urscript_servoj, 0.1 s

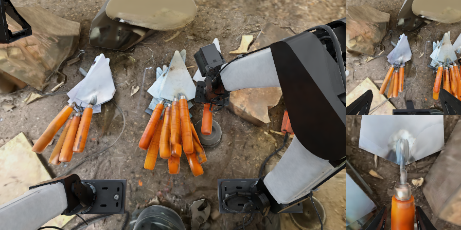R joints 22 113 48 -15 6 30, 304 -128 50, 19 -4 -98, -16 -99 1, 42. L joints 13 77 97 -85 7 11, 272 271 423, 44 -2 -90, 0 -100 2, 95. Camera 59 -4 667, 29 0 -96, -1 -100 0
servoj([0.3754, 1.9648, 0.8298, -0.2689, 0.1049, 0.5218]) # right
rq_move(142) # right
servoj([0.2330, 1.3440, 1.6956, -1.4787, 0.1220, 0.1958]) # left
rq_move(0) # left

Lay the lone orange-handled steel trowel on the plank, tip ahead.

servoj([0.3677, 1.9653, 0.8196, -0.2612, 0.1025, 0.5082]) # right
rq_move(145) # right
